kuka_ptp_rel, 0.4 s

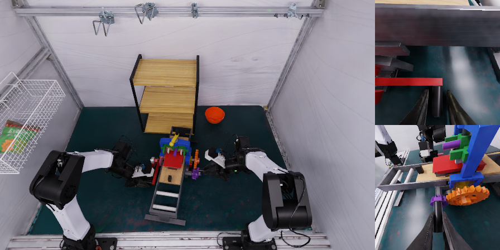R joints 2 88 49 -40 -60 -68, 264 -150 112, 7 86 -50, 98 -16 -14, 17. L joints -15 104 51 -32 46 81, 257 111 21, -12 -72 -69, -99 16 1, 34. Camera -139 -67 873, 66 0 -75, -1 -100 0

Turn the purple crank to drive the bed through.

R: PTP_REL {A1 -0.07, A2 0.03, A3 -0.02, A4 -0.08, A5 -0.01, A6 -0.15}
R: GRIP(15.5)
L: GRIP(33.8)
